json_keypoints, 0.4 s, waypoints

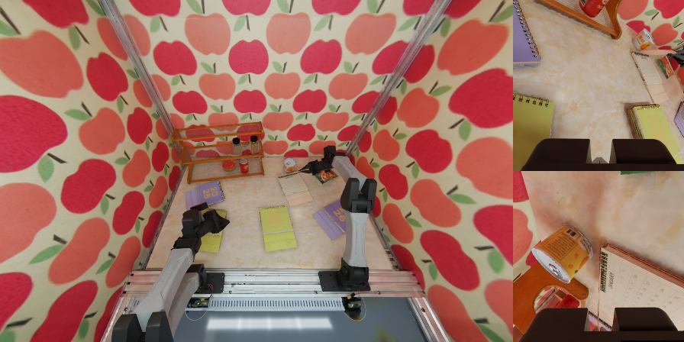R 532 -198 97, 31 65 -69, -80 -22 -56, 1. L 231 204 72, 70 -53 -48, -15 -77 63, 0. Camera -58 62 799, 65 0 -76, -1 -100 -1
{"right": {"points": [494.6, -276.6, 180.2, 540.5, -196.1, 103.2, 523.5, -200.7, 91.3]}, "left": {"points": [147.8, 267.9, 129.4, 230.0, 196.6, 77.8, 233.0, 211.9, 65.3]}}

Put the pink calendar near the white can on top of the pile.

{"right": {"points": [480.7, -276.5, 210.5, 521.2, -189.2, 138.1, 505.3, -193.5, 126.8]}, "left": {"points": [148.0, 267.9, 129.6, 230.2, 196.6, 77.9, 233.2, 211.9, 65.4]}}
